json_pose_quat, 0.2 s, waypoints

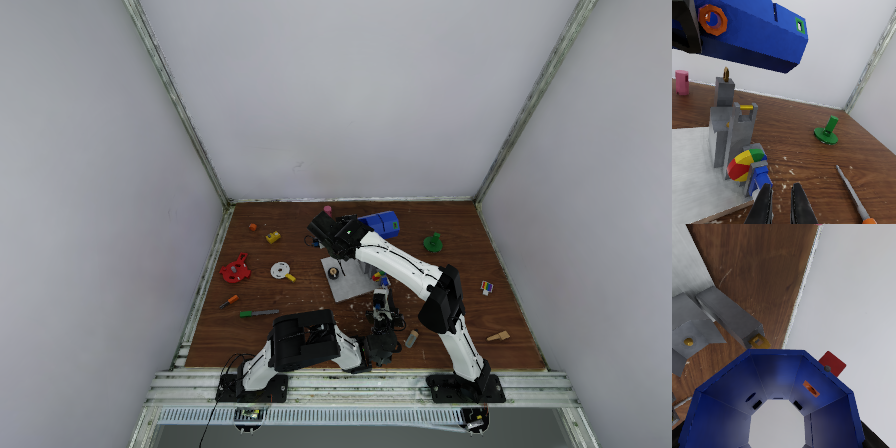R 402 4 226, 75 -26 -61, 65 18 73, 84. L 235 -94 137, 98 -22 0, -21 -94 26, 15. Camera -130 49 910, 64 2 -77, 0 -100 -2
{"right": {"position": [0.402, 0.004, 0.226], "rotation": [0.404, 0.613, 0.654, 0.183], "gripper": 0.084}, "left": {"position": [0.235, -0.094, 0.137], "rotation": [0.169, 0.706, 0.017, 0.687], "gripper": 0.015}}

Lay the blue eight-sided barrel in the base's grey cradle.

{"right": {"position": [0.394, -0.001, 0.213], "rotation": [0.414, 0.602, 0.665, 0.154], "gripper": 0.071}, "left": {"position": [0.235, -0.094, 0.136], "rotation": [0.169, 0.707, 0.017, 0.687], "gripper": 0.014}}
